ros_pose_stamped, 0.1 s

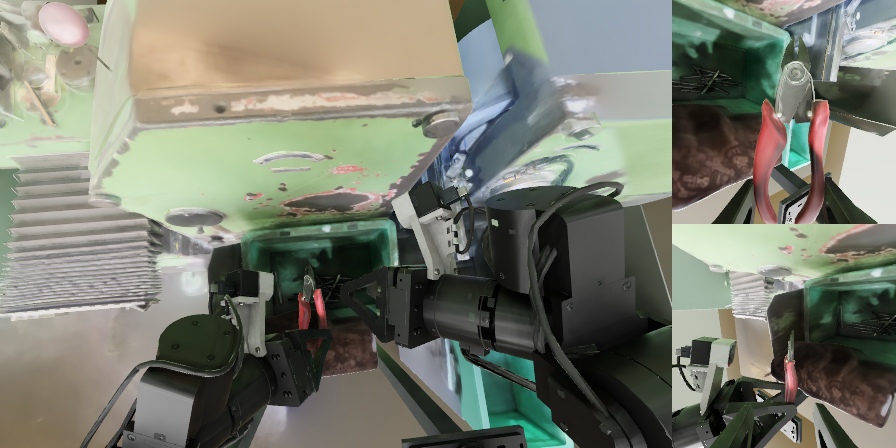R 299 -39 508, 19 67 -72, -1 -73 -68, 45. L 241 30 437, 23 -61 -76, 11 -76 64, 47. Camera 312 10 859, 18 -7 -98, -9 -99 5
right_pose: {position: {x: 0.2994, y: -0.0386, z: 0.5075}, orientation: {x: -0.926, y: 0.041, z: -0.085, w: 0.366}}
right_gripper: {position: 0.0450}
left_pose: {position: {x: 0.2407, y: 0.0303, z: 0.4371}, orientation: {x: 0.933, y: 0.094, z: 0.092, w: 0.335}}
left_gripper: {position: 0.0470}

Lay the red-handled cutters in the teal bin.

right_pose: {position: {x: 0.2978, y: -0.0325, z: 0.5064}, orientation: {x: -0.922, y: 0.037, z: -0.074, w: 0.378}}
right_gripper: {position: 0.0445}
left_pose: {position: {x: 0.2577, y: 0.0229, z: 0.4653}, orientation: {x: 0.915, y: 0.075, z: 0.160, w: 0.363}}
left_gripper: {position: 0.0031}
